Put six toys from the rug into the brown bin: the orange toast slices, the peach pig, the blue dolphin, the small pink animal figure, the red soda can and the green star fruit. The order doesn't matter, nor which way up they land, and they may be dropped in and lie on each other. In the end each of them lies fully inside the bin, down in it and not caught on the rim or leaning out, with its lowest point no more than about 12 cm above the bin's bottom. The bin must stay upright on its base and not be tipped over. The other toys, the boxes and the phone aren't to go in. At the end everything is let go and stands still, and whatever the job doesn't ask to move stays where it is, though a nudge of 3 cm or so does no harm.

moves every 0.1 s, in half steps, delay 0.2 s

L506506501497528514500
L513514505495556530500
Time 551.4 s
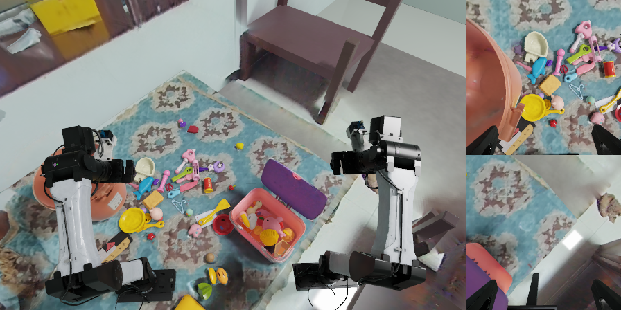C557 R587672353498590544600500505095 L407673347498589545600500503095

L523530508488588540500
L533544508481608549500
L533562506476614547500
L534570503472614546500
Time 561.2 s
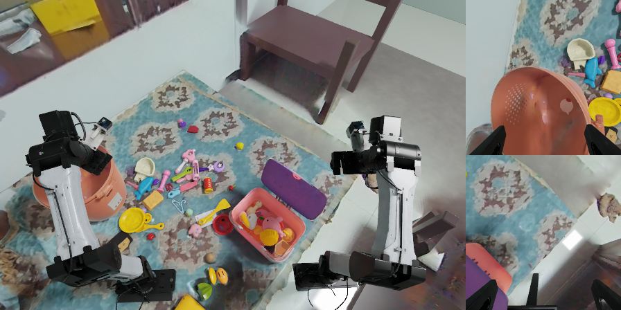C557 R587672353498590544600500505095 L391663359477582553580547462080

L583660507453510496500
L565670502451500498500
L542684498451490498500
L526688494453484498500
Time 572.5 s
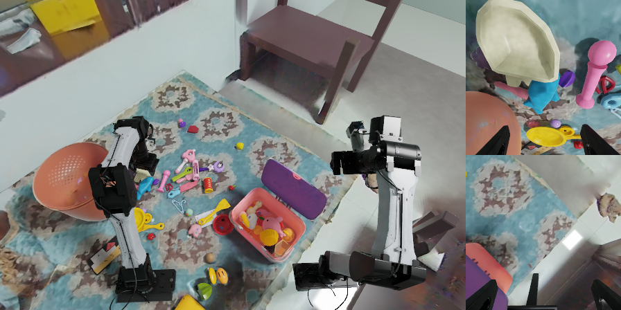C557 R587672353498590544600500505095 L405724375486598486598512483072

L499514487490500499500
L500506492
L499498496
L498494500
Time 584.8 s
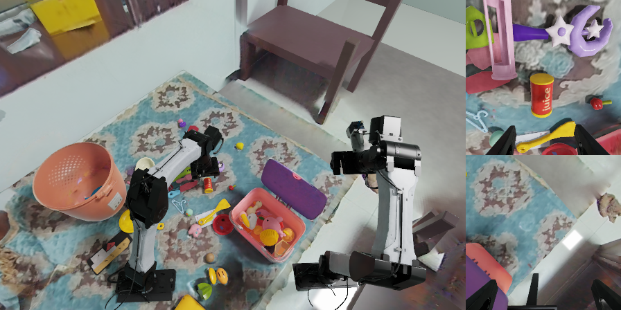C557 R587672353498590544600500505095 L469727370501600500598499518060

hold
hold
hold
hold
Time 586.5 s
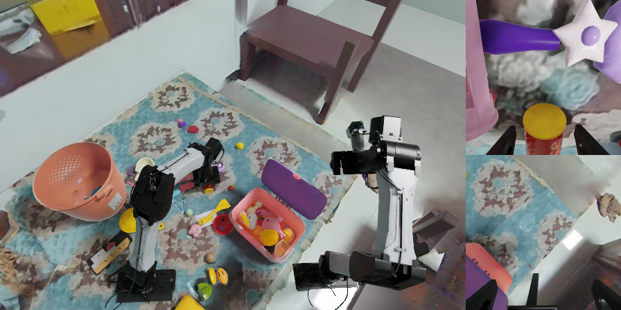C557 R587672353498590544600500505095 L469745371501600502598499518060

L500514494498500501460
L499512496498500500460
L499512496498500500469
L499512496498502500470
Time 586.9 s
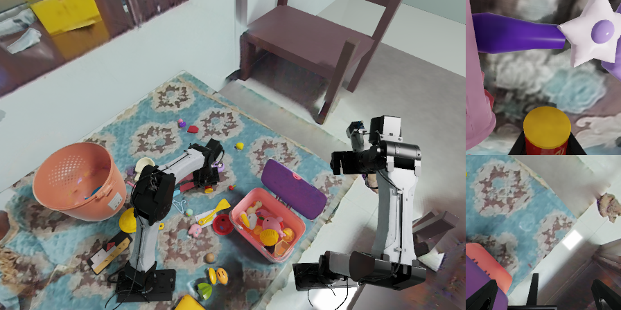C557 R587672353498590544600500505095 L469745370500600501598499518032

L501512496498502500470
L487468476488502505490
L476426457479500509490
L463372458482498508490
L458328471489498503490
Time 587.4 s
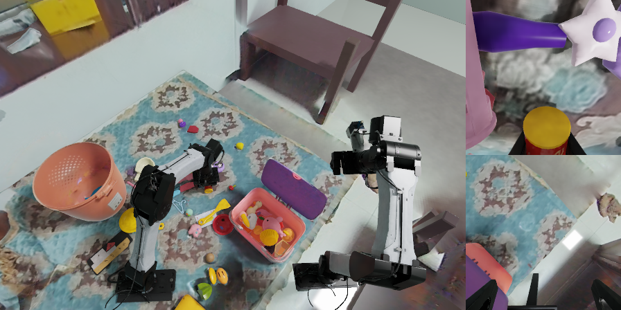C557 R587672353498590544600500505095 L468745369499600499598501518031

L435308490505492495490
L411302500517486490490
L387316498524480487490
L381334497526478488490
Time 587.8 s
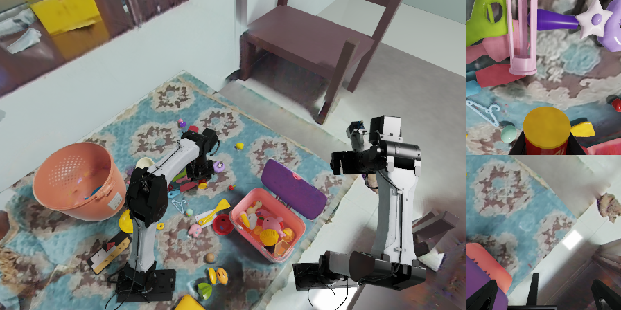C557 R587672353498590544600500505095 L460722368498600496597503523031

L380348492530478489490
L381352490535478492490
L377352487541478494490
L375348487548476498490
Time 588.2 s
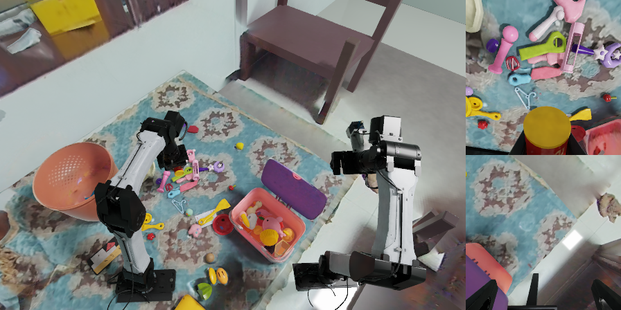C557 R587672353498590544600500505095 L439701369502600509592495539031

L370350485551474503490
L366354482552472505490
L359366479551470511490
L354376473547468516490
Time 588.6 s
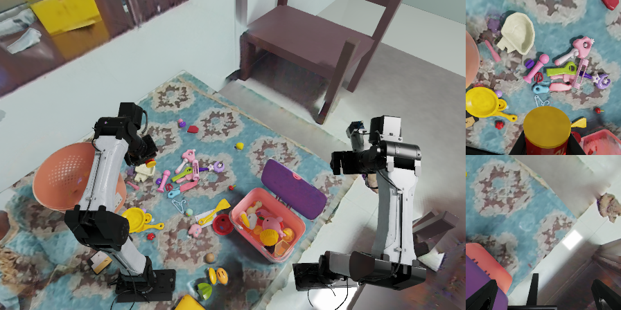C557 R587672353498590544600500505095 L417682367498595530583484553031

L350406466539466518490
L346426465530466520490
L351478462513468514490
L360520460500470508490
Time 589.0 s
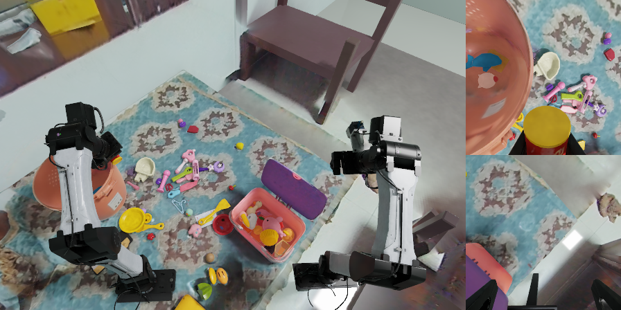C557 R587672353498590544600500505095 L395672361487590541572480567031

L379558463488476499490
L394584469482478491490
L426568483485486492490
L453542488493492494490
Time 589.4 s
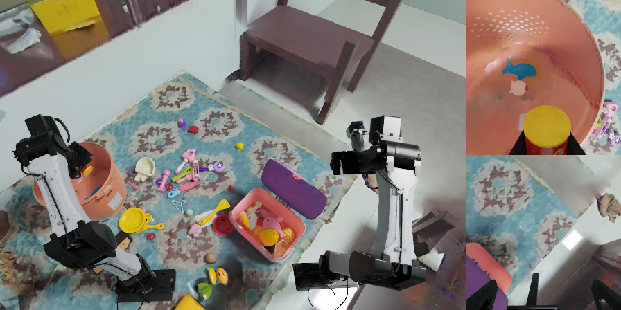C557 R587672353498590544600500505095 L371680352479593530554485583031

L480506499
L491486504507502504490
L497482505509504506490
L497482505509504506490
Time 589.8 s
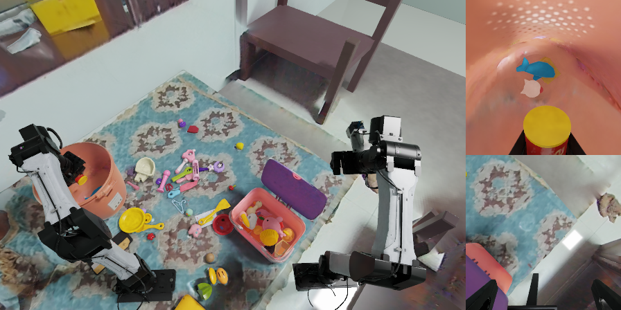C557 R587672353498590544600500505095 L366688349482596523549489586031

L497484505509504504490
L497480505509504504490
L497480503507502504490
L500482502507502504490
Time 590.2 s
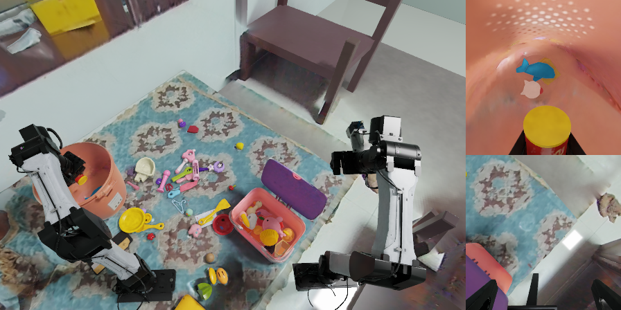C557 R587672353498590544600500505095 L365688350481595523549489586031

L502482500505500503490
L502484500505500503490
L500490500
hold
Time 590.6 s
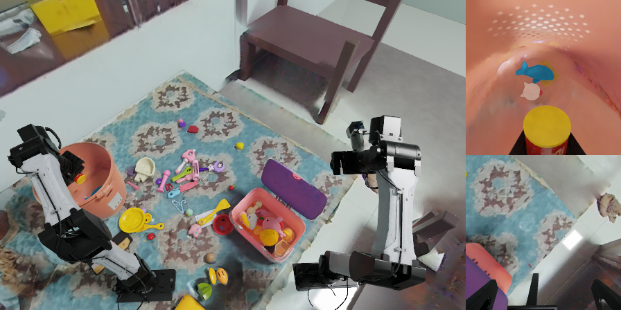C557 R587672353498590544600500505095 L365686350480595526550488586031

hold
hold
L501498502500500500537
L504496501500502500537
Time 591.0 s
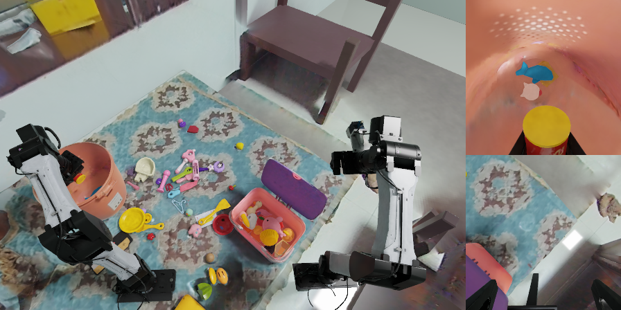C557 R587672353498590544600500505095 L365686350480594526550487585031

L527478492500506506531
L548462483499510512500
L592434472505524520500
L627420462506534524500
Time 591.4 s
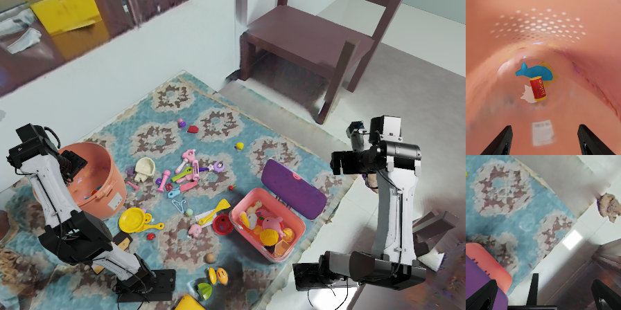C557 R587672353498590544600500505095 L366684350479594527551487585067

L654438455503546521500
L660462454500554516500
L662520457484560506500
L658560462473564501500
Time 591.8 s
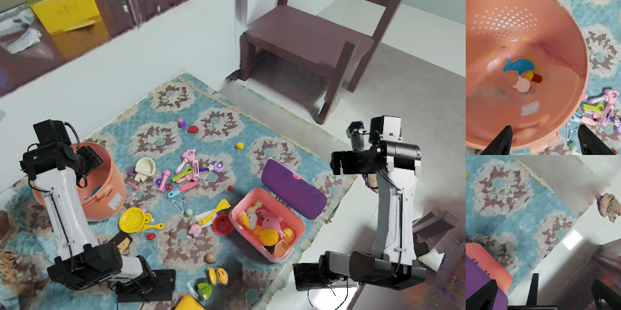C557 R587672353498590544600500505095 L388669347475587542570486570067

L651596466463566499500
L643612466459566500500
L637620465458564502500
L635620466461564500500
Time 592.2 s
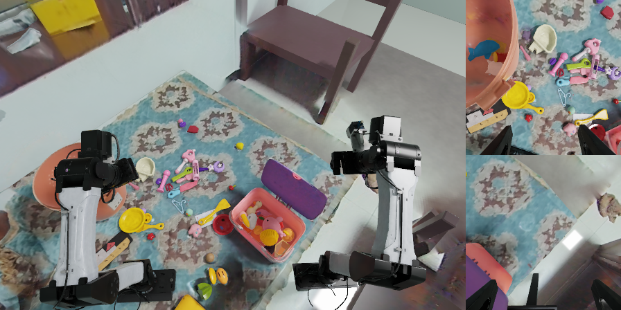C557 R587672353498590544600500505095 L418678341493592539593492535067

L632622468467564502500
L632628470468562502500
L632634468472560503500
L632636468477558502500
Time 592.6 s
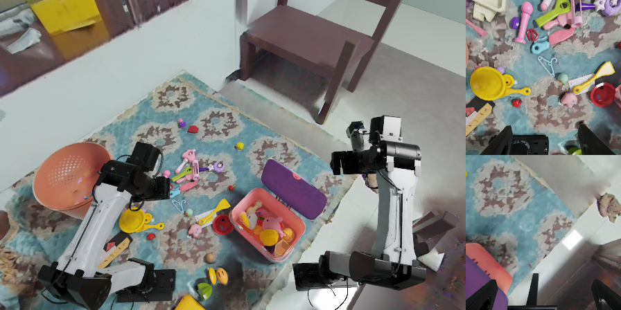C557 R587672353498590544600500505095 L440696335503598521600497500067

L615636463483552502500
L599634461485544502500
L548608458485528509500
L506582460482514514500
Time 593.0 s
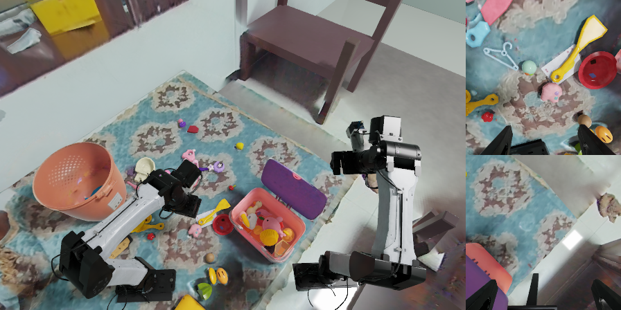C557 R587672353498590544600500505095 L459717329505600508595497469067

L487548472487504511500
L484528481491500510500
L487520484492500508500
L487518484492500508500
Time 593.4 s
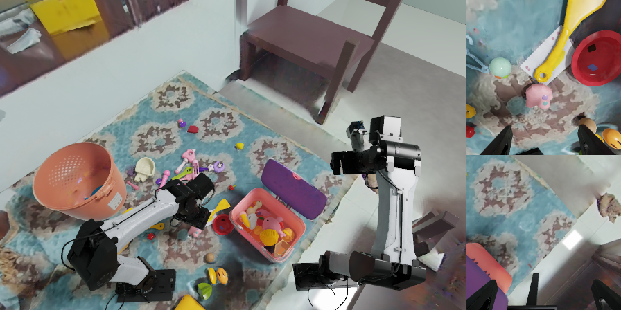C557 R587672353498590544600500505095 L462725326504600503593498463067

L487518484492500508500
L487518484492500508500
L487518484494500509500
L488512489494500507500
L493506494
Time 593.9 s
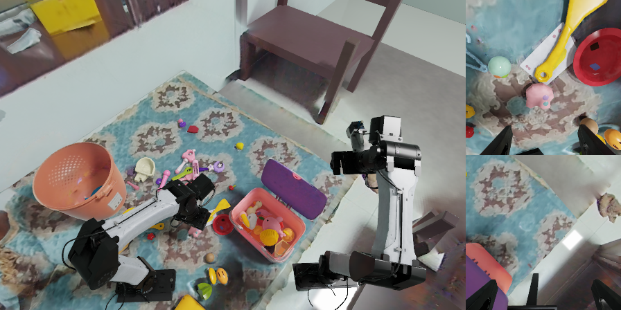C557 R587672353498590544600500505095 L461726325502600501593498463067

L495500497
L497500497
hold
hold
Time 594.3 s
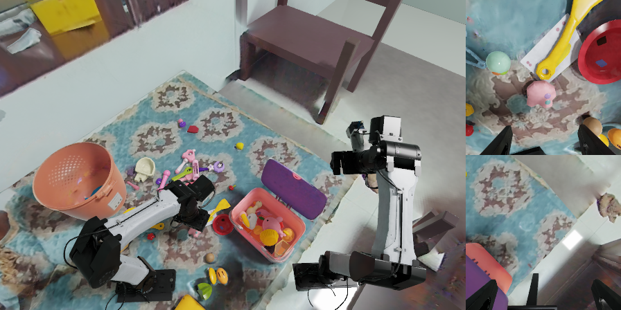C557 R587672353498590544600500505095 L461727324501600499593499463067

hold
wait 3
L501498504503518503500
L500498506507534506500
L510502511511544505500
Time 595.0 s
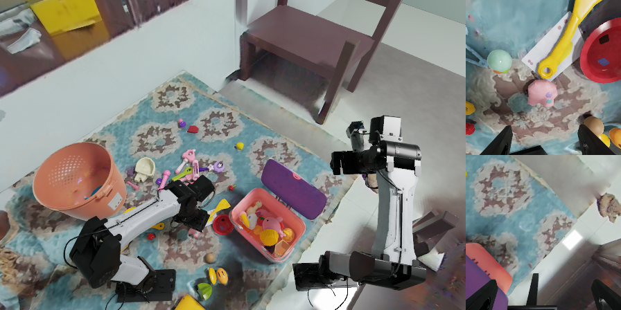C557 R587672353498590544600500505095 L460727324500600499593500463067

L519508515514544503500
L527532523513530497500
L532554529515516491500
L523578524510506492500
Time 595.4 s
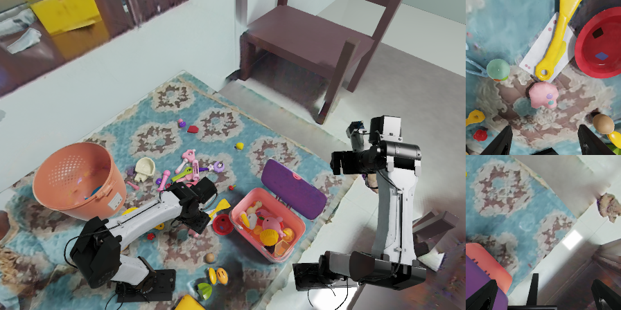C557 R587672353498590544600500505095 L462728325498600504584504446067

L519584523508502492500
L513570516506502493500
L506552510503502497500
L501530502500502498500
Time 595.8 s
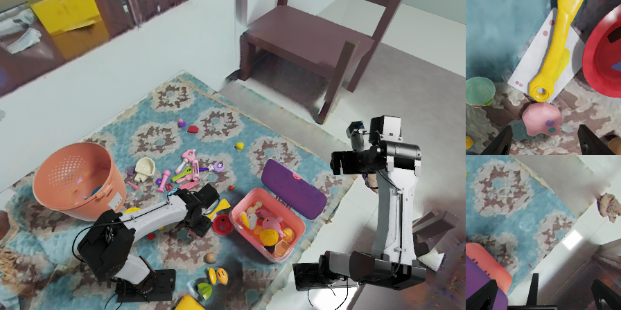C557 R587672353498590544600500505095 L461741325496600504584505445067

L497520497498502501500
L497512497498502500460
L500508498498502500460
L501506502500502498460
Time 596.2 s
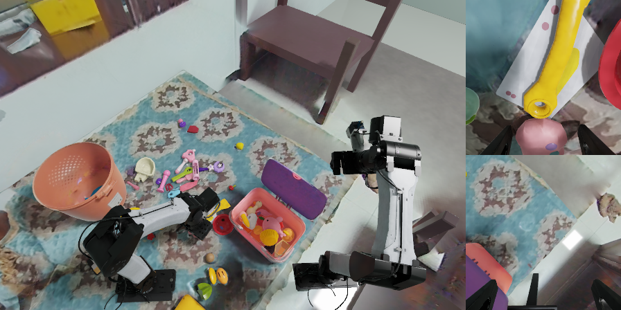C557 R587672353498590544600500505095 L461745324495600503583505445049

L503504503500502498460
L503504503500502498460
L503504503500502498460
L484468483492500506490
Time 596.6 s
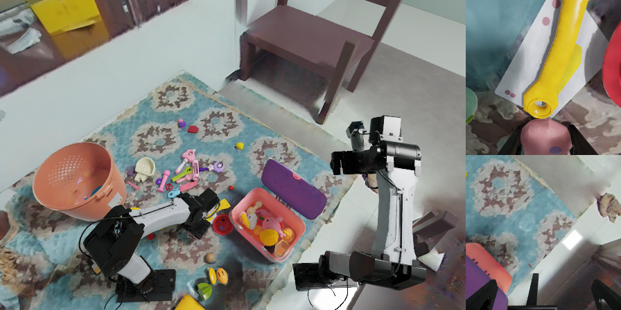C557 R587672353498590544600500505095 L461745324495600503583505445046

L466430464481500516490
L455376472484492514490
L455334489492484508490
L444326517507466498490
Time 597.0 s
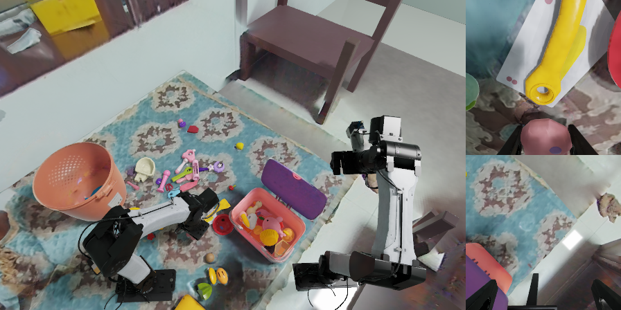C557 R587672353498590544600500505095 L458739322490599497583507445046

L426338531514452493490
L406358538520440493490
L398366542525434492490
L394368545534432490490
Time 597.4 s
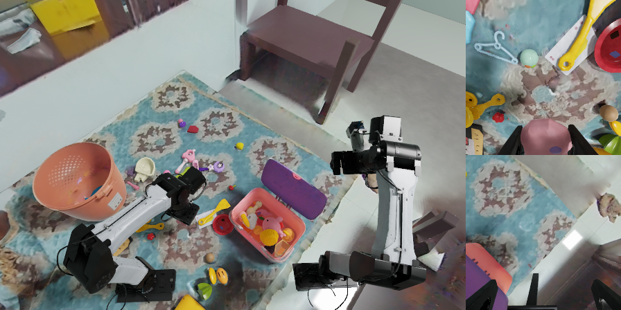C557 R587672353498590544600500505095 L451716329496600504592505461046

L391366547540430490490
L387366546544430489490
L387366548548430490490
L381368546550430492490
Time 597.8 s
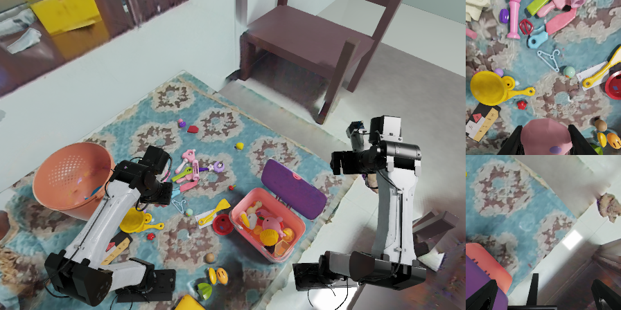C557 R587672353498590544600500505095 L431694338497597523600502503046

L379370546551432494490
L370380539549430496490
L363388537545430495490
L356422538533430494490
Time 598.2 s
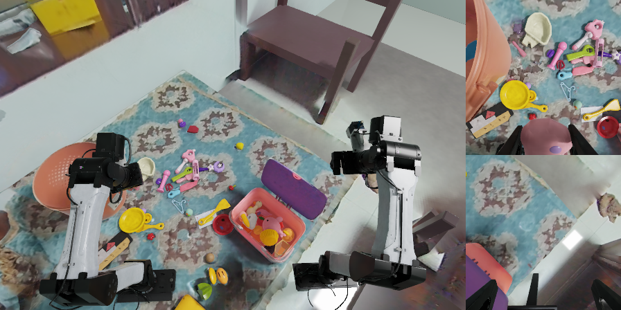C557 R587672353498590544600500505095 L411676344487590542591494540046

L354452539525434490490
L364506533509440482490
L372542531499446473490
L388566527493456469490
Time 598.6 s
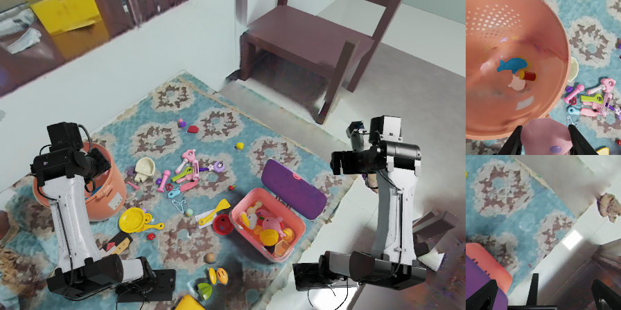C557 R587672353498590544600500505095 L389670347474587543572488568046

L401576524491462469490
L432554516497474481490
L455524513502484492490
L480492513508492500490
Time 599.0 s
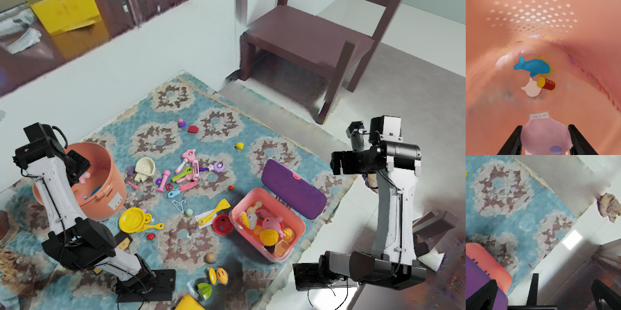C557 R587672353498590544600500505095 L369685348479594525550488586046

L491480512510496502490
L493480513510496502490
L493480513510496502490
L493480513510496502490
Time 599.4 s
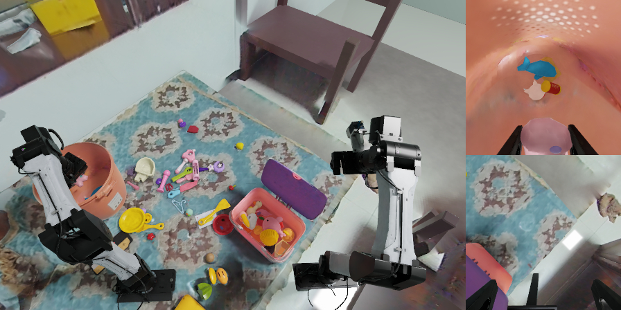C557 R587672353498590544600500505095 L366688349481596522546489588046

L493480513510498502490
L495484511508498502490
L498490508
L499496504
hold
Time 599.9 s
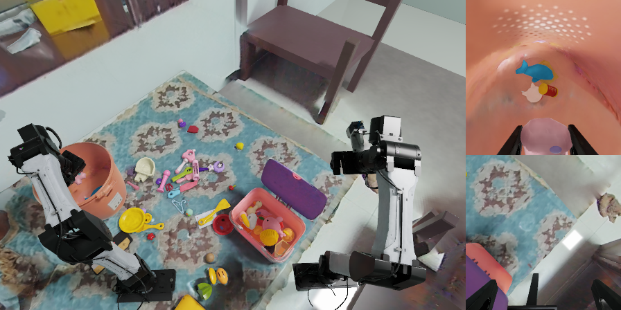C557 R587672353498590544600500505095 L365686350479594526545486588046

hold
hold
L504498499500500500539
L507494498501502502539
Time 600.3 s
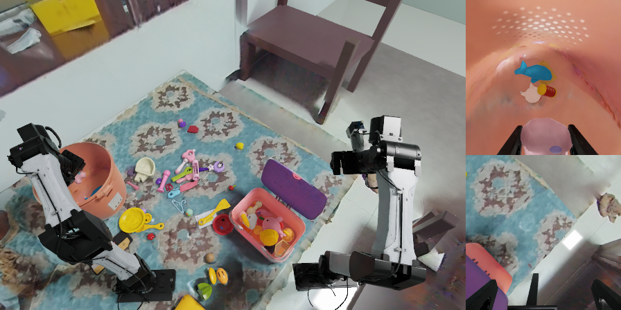C557 R587672353498590544600500505095 L365686350479594526545486588046

L522478487499502510533
L539462477497504518500
L580434463500512525500
L612414448502520532500
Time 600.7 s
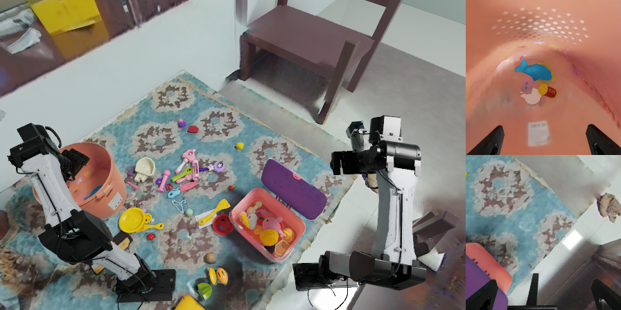C557 R587672353498590544600500505095 L367684351478594527546486588084

L640422437506528526500
L652440431505532520500
L656484430498538508500
L657514433492544500500
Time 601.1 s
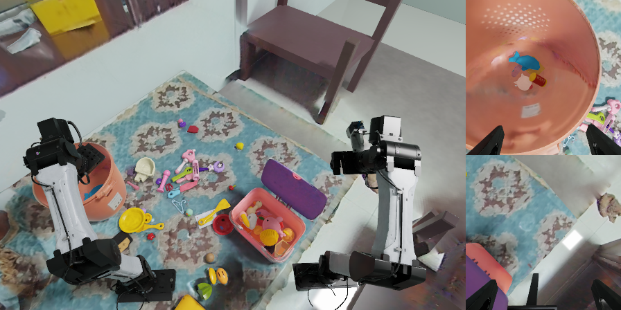C557 R587672353498590544600500505095 L385671347471588537560487579084

L652548429481548493500
L649562426478550490500
L640574420471550491500
L637580415468552490500
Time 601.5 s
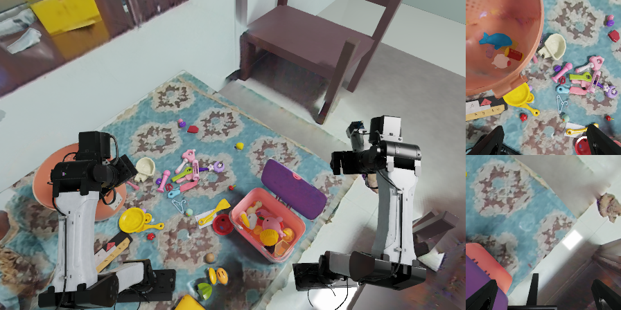C557 R587672353498590544600500505095 L416672338486589543583487555084

L628584409461552492500
L621586405458554494500
L615586395457554499500
L611588390456554503500
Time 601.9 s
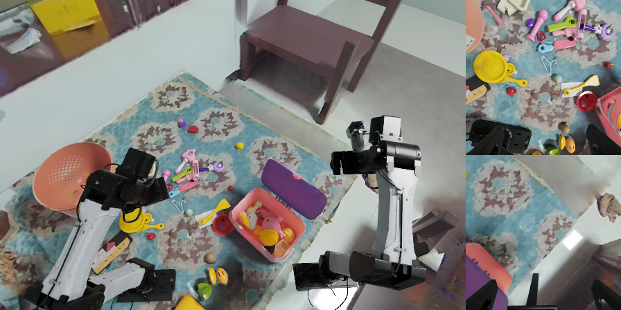C557 R587672353498590544600500505095 L437683328501595531595489530084

L602588382456554511500
L595588378457552516500
L588586372463552517500
L583586368466550518500
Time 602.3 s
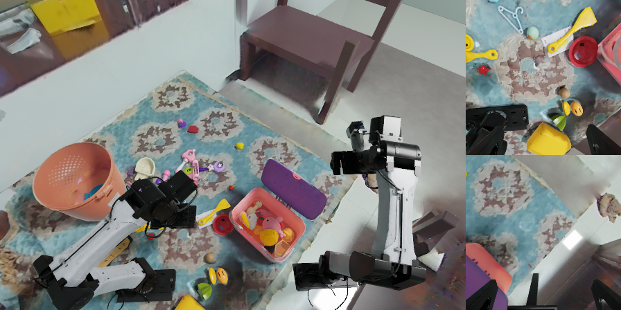C557 R587672353498590544600500505095 L457695312506599508600494497084

L574586364473548518500
L569588365479546519500
L549592374485542517500
L533594385490536516500
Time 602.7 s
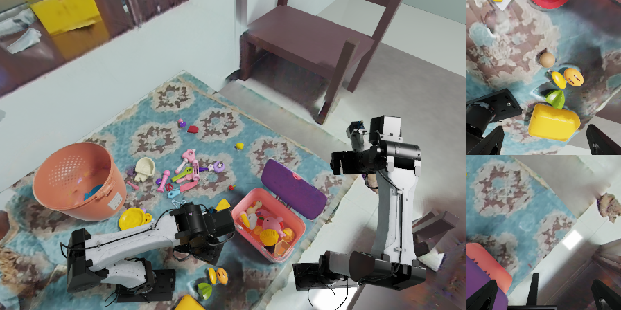C557 R587672353498590544600500505095 L473709291496600492594501465084

L492576428494524517500
L464554464499514520500
L459530492500506516500
L465514499503502513500
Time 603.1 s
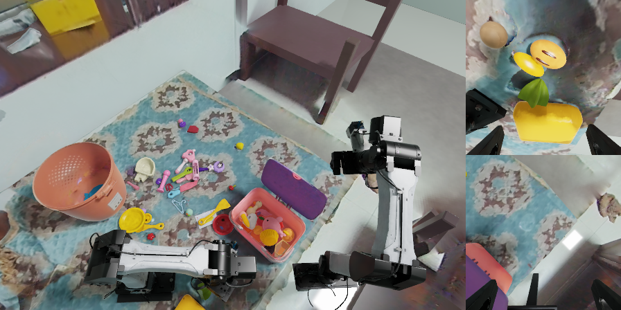C557 R587672353498590544600500505095 L479723274485598488583505445084

L471508501501502511500
L471508501501502511500
L469508500501502511500
L469508500501502511500
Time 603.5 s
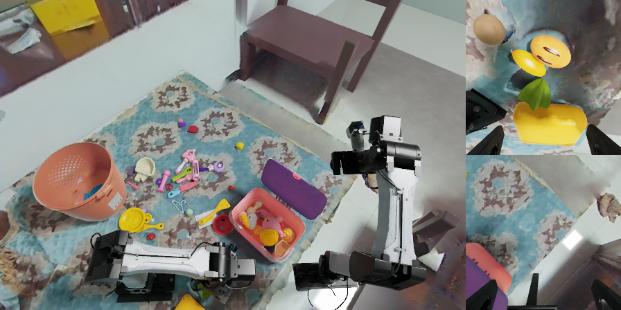C557 R587672353498590544600500505095 L479724274485598488583506445084

L473504499501502511500
L481498501502502507500
L487496501
L491498502
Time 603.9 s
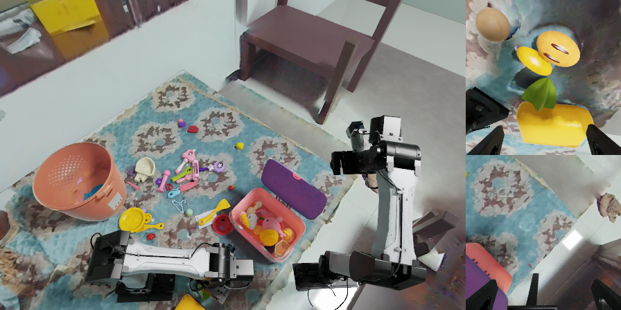C557 R587672353498590544600500505095 L476725274482598488583509445084

L493498502
L496498501
hold
hold
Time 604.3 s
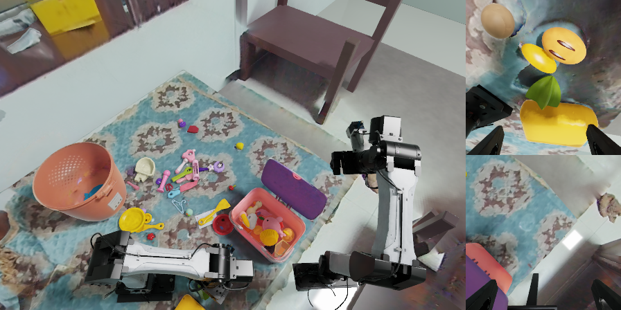C557 R587672353498590544600500505095 L475725274479597488582511444084

hold
hold
hold
hold
hold
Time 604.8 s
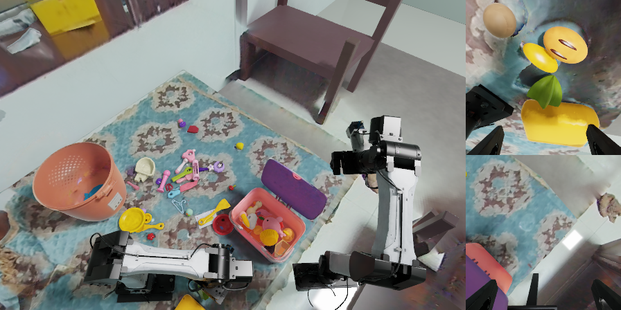C557 R587672353498590544600500505095 L475725274480597489582511444084

hold
L515520498500498494500
L528540495500498485500
L527566490500498484500
L528580487498498483500
L518578488499498487500
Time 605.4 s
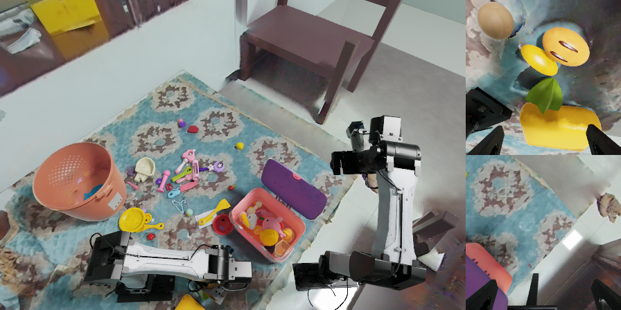C557 R587672353498590544600500505095 L474729274481598489582510444084

L511570490498498493500
L506556493499498498500
L501544494498498500500
L498530493498498501500
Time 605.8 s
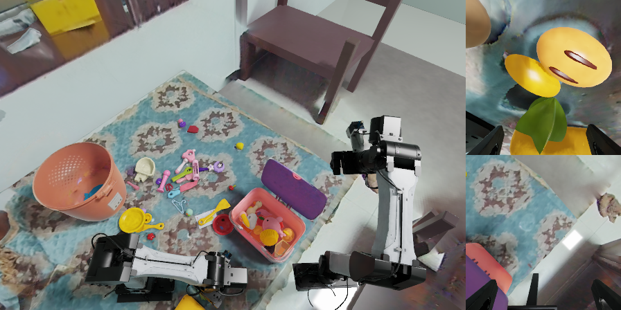C557 R587672353498590544600500505095 L473740272482598489582509443084

L493522494499498506500
L497516495499498504460
L499514496497498503460
L501510496498498501460
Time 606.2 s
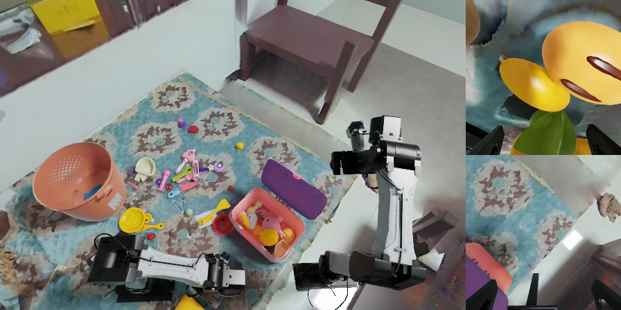C557 R587672353498590544600500505095 L471742272481598490582510443066

L503510497498498501460
L503510497498498501460
L503510497498498501460
L503510497498498501460
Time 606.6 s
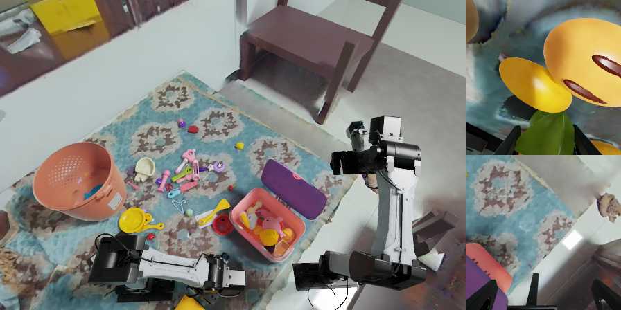C557 R587672353498590544600500505095 L471742272481598490582510443050

L479466501498498514490
L455424507500498525490
L456376526502492523490
L468342545503488511490
